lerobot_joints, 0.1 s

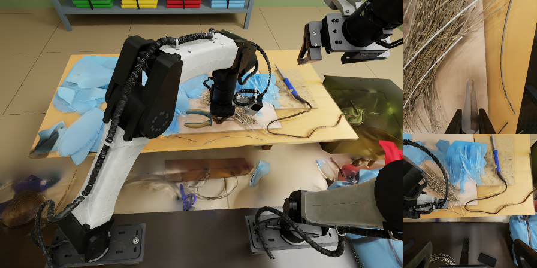R joints -12 76 97 -85 -5 -11, 267 -272 299, 45 0 -89, 0 -100 0, 91. L joints -44 135 118 -73 0 52, 327 -90 45, 0 1 -100, -99 11 0, 18. Camera -82 12 548, 57 -7 -82, -7 -100 3
{"right_j1.pos": -12.0, "right_j2.pos": 75.9, "right_j3.pos": 97.2, "right_j4.pos": -84.8, "right_j5.pos": -5.2, "right_j6.pos": -10.8, "right_grip.pos": 97, "left_j1.pos": -44.2, "left_j2.pos": 135.1, "left_j3.pos": 118.1, "left_j4.pos": -73.4, "left_j5.pos": -0.1, "left_j6.pos": 51.9, "left_grip.pos": 20}

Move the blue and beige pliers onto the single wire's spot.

{"right_j1.pos": -9.6, "right_j2.pos": 77.0, "right_j3.pos": 95.4, "right_j4.pos": -83.6, "right_j5.pos": -3.8, "right_j6.pos": -12.1, "right_grip.pos": 93, "left_j1.pos": -43.0, "left_j2.pos": 133.4, "left_j3.pos": 126.6, "left_j4.pos": -84.4, "left_j5.pos": -0.2, "left_j6.pos": 53.1, "left_grip.pos": 0}
